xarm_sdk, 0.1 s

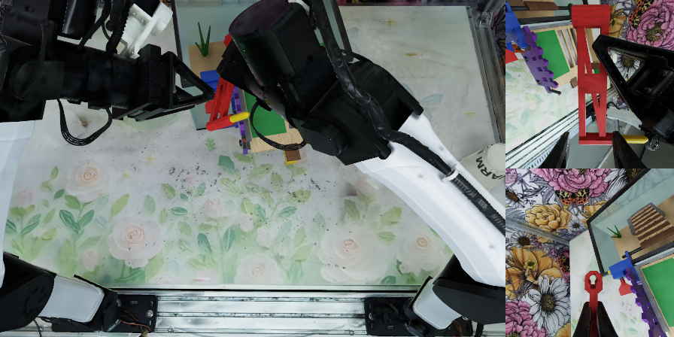R 340 33 379, 72 42 -55, -9 -74 -67, 7. L 263 88 390, 18 -74 -64, -16 -67 73, 41. Camera -1 3 844, 34 2 -94, 1 -100 -2
right.set_servo_cartesian([340.1, 32.8, 378.9, -129.3, -29.8, -38.0])
right.set_gripper_position(59)
left.set_servo_cartesian([263.2, 87.8, 390.1, 131.5, -13.9, 1.6])
left.set_gripper_position(374)

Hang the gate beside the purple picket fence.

right.set_gripper_position(0)
left.set_servo_cartesian([263.2, 85.9, 390.0, 130.2, -13.0, 1.1])
left.set_gripper_position(368)
